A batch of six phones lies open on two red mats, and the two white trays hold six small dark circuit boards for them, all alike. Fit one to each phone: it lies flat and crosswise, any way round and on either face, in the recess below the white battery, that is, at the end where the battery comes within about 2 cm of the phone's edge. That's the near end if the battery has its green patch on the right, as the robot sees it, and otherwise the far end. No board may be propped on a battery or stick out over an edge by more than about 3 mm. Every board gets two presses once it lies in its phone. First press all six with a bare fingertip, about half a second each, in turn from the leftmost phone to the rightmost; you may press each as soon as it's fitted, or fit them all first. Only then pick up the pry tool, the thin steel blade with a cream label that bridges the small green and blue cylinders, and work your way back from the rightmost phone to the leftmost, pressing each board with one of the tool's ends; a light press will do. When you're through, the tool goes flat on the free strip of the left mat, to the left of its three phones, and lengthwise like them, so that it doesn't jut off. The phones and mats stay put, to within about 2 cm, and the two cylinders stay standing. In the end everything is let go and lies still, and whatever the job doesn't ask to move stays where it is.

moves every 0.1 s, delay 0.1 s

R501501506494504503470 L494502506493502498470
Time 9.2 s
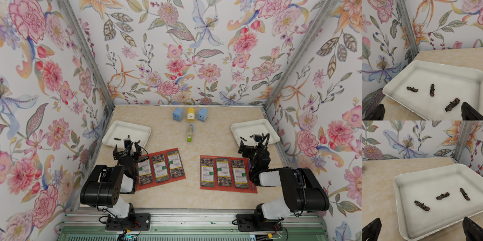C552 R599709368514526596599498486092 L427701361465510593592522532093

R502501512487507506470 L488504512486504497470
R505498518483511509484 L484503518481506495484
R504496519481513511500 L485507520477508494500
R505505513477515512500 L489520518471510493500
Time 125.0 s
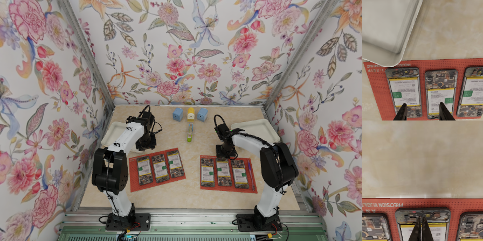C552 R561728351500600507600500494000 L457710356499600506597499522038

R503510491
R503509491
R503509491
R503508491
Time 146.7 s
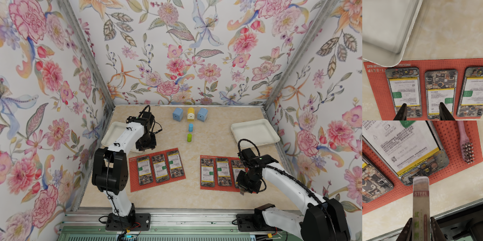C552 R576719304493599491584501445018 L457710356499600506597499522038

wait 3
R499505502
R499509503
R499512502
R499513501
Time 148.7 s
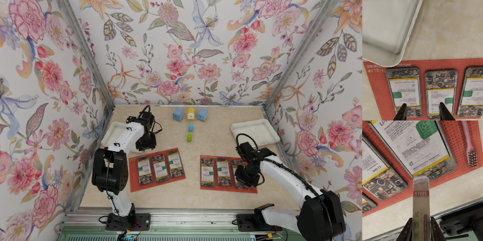C552 R573714311494599490584500446018 L457710356499600506597499522038

R481498531
R479498535503502501490
R478497538503502500490
R473498546503502500490
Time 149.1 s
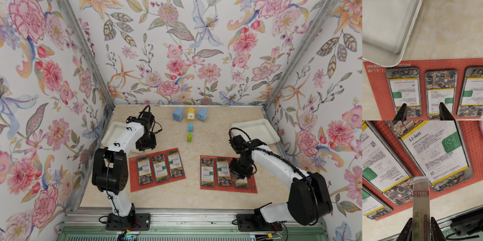C552 R568714320494599488584498446018 L457710356499600506597499522038

R479499536503502501490
R480499534503502501490
R481499532
R479499535
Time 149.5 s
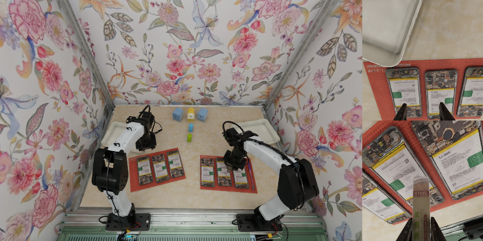C552 R563714330494599490584499446018 L457710356499600506597499522038

R481501530
R484501522
R487504516
R490507512
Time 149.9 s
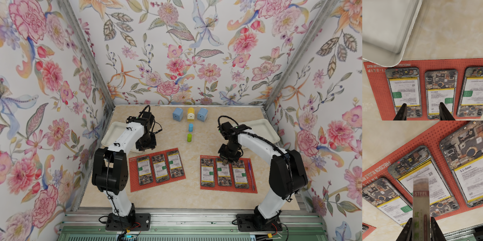C552 R559714339494599491584500446018 L457710356499600506597499522038

R491508511
R490508512
R489507514
R489508515
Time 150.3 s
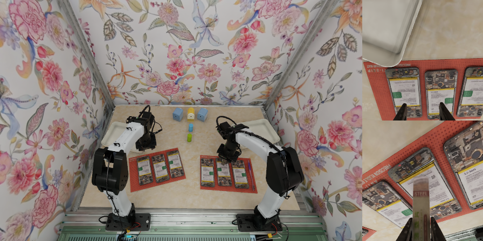C552 R558716339495599489584498445018 L457710356499600506597499522038

R489508515
R489507513
R490504512
R491502511
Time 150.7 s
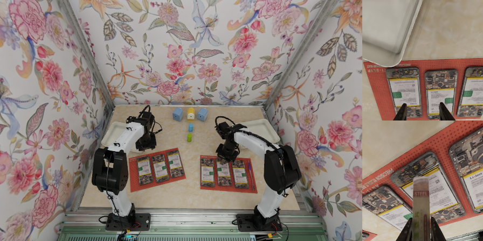C552 R557718341495599489584498445018 L457710356499600506597499522038

R491501510
R492501509
R492502509
R493502508
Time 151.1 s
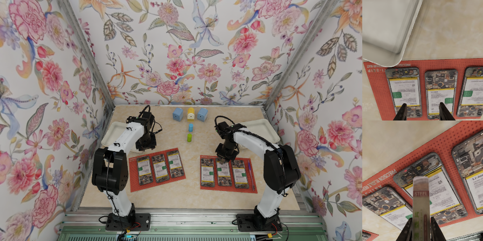C552 R557718342494599490584499445018 L457710356499600506597499522038

R496501505
R498500502
hold
hold
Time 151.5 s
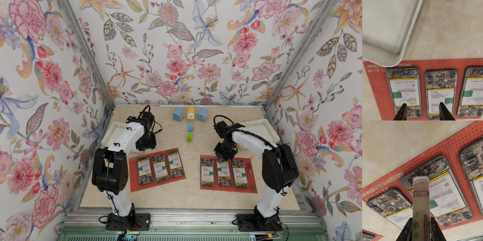C552 R555719343494599491583500444018 L457710356499600506597499522038

hold
R499505500
R497510499
R499513496
R502516490
R505516487
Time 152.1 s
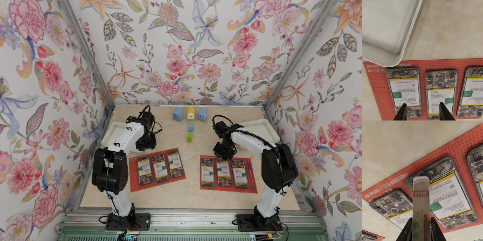C552 R554720344493599492583502445018 L457710356499600506597499522038

R505512488
R503507491
R504507491
R503501495
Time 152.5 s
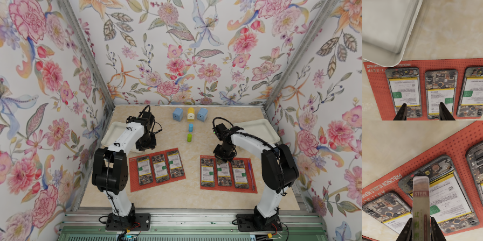C552 R555722343493599492583501444018 L457710356499600506597499522038

R502495498
R501487499
R501478499
R496477486
R491478472496500498490
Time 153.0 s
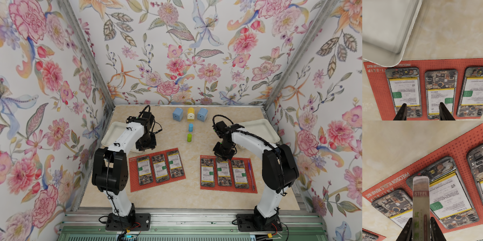C552 R554718344493600494583503444018 L457710356499600506597499522038

R485483459496501498490
R481485455
R482491453499503500490
R491496465498504499490
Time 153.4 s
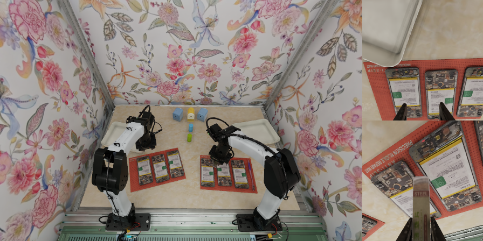C552 R546714335493599492584501447018 L457710356499600506597499522038

R491498467498505499490
R488498468499505499490
R484498460500504499490
R488497470501503500490
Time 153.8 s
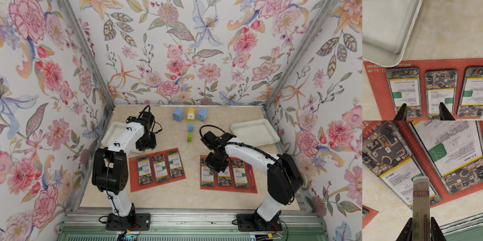C552 R540714324494599490584499445018 L457710356499600506597499522038

R488497473501504501490
R490499475501505501490
R489500473500504500490
R490499474500503500490
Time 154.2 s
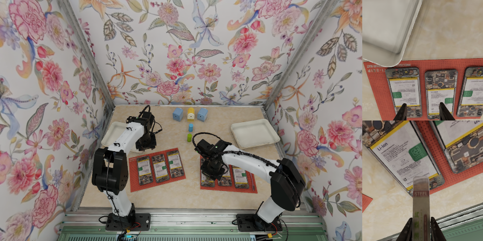C552 R534714315494599490583499445018 L457710356499600506597499522038

R494499482501504500490
R499503487501504500490
R501506490501503500490
R503507492
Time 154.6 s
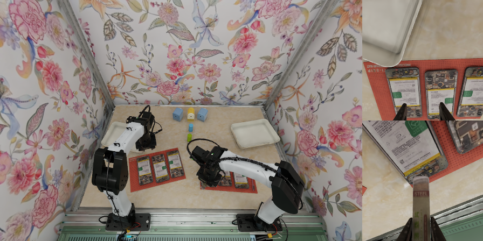C552 R530715309494599490583499444018 L457710356499600506597499522038

R502507494
R502507494
R502507495
R503508494
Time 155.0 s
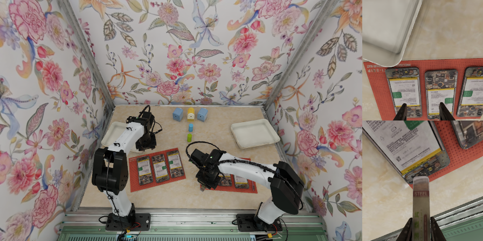C552 R529717308494599490582500443018 L457710356499600506597499522038

R504507495
R505505496
R505503497
R505502498
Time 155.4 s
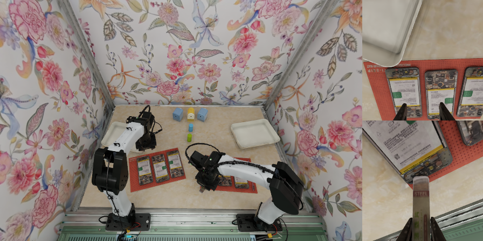C552 R529718307493599491582500443018 L457710356499600506597499522038

R506502497
R506502497
R506501497
R504499499
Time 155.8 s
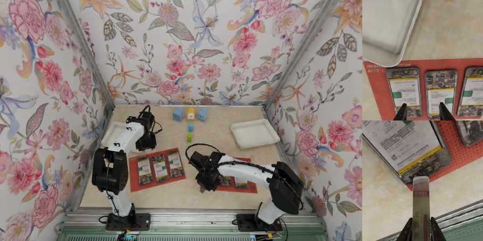C552 R530719306494599490582499442018 L457710356499600506597499522038

R502498500
R501498501
hold
hold
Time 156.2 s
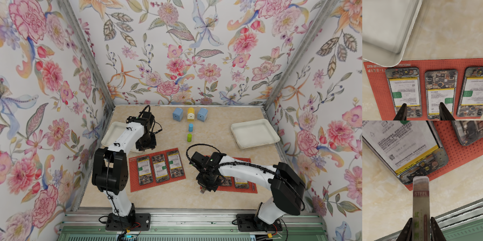C552 R530719306493599491582500442018 L457710356499600506597499522038

hold
R501505502
R501510503
R502513501
R503514500
R503512500
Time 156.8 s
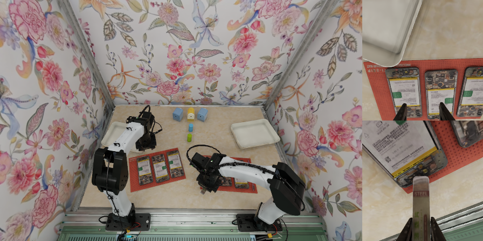C552 R531721306494599491582499442018 L457710356499600506597499522038

R501509500
R500507501
R501507501
R499501503
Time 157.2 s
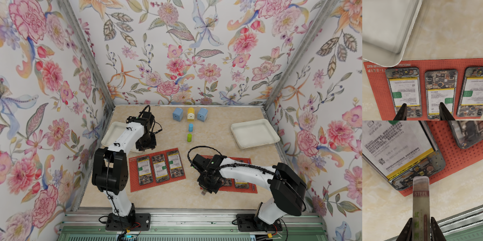C552 R531722305493599491582500442018 L457710356499600506597499522038

R497496504
R497488505
R496479505
R498467503502499499490
R500457501503498497490
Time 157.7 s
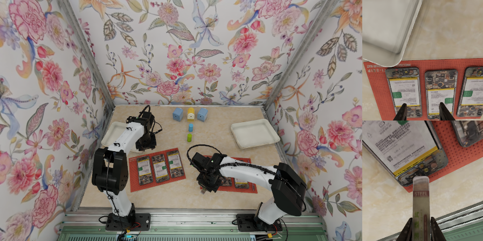C552 R530719306493599492582501442018 L457710356499600506597499522038

R501447506508495495490
R500441513511493494490
R501461526511493492490
R503482535510494491490
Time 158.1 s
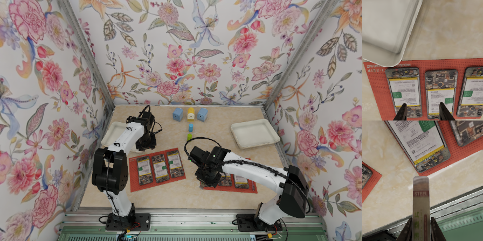C552 R527703309493600501584506446018 L457710356499600506597499522038

R503501542509493489490
R503509534506495490490
R499507538507494493490
R495503542508493495490
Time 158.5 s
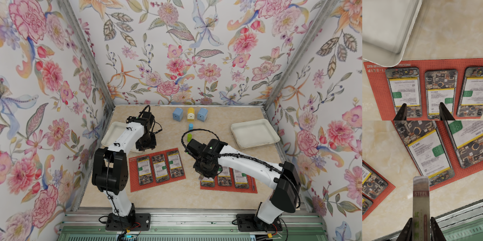C552 R527701319500600509587504450018 L457710356499600506597499522038

R491503552510492495490
R492504542508494495490
R492506542508493495490
R492505544509493496490
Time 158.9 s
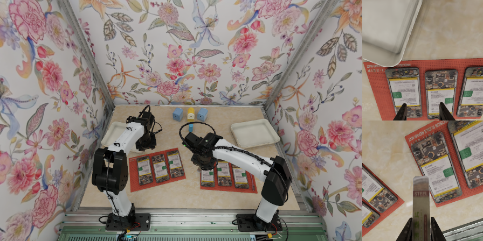C552 R526702330503599516589504455018 L457710356499600506597499522038

R491505553511493495490
R493505544509494496490
R492505544509493496490
R491505546509493496490
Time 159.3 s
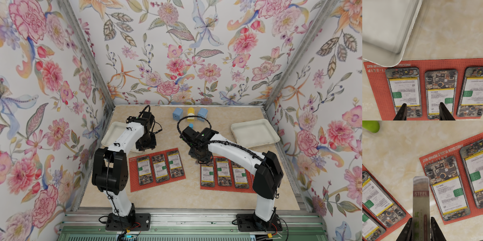C552 R524703341506597523591504460018 L457710356499600506598499522038

R489505554511493496490
R492506545509494496490
R493507545509494496490
R493506548510494495490
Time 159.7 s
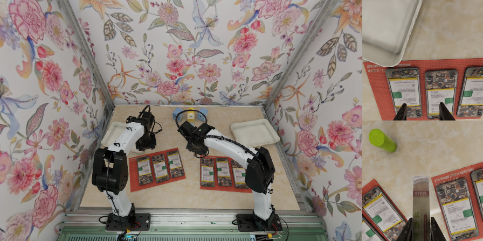C552 R522704352507595530593504465018 L457710356499600506598499522038

R490506556511493496490
R493507546509495496490
R494507546509495496490
R493506548510494495490
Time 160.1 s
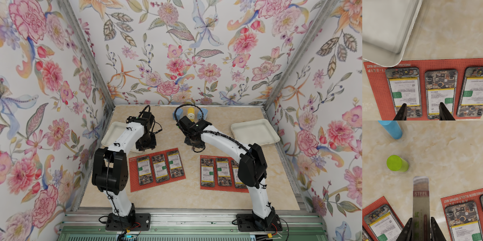C552 R520706364508592538595504469018 L457710356499600506598499522038

R491506555512493495490
R494508545509495496490
R495508545509495495490
R494507548510494496490
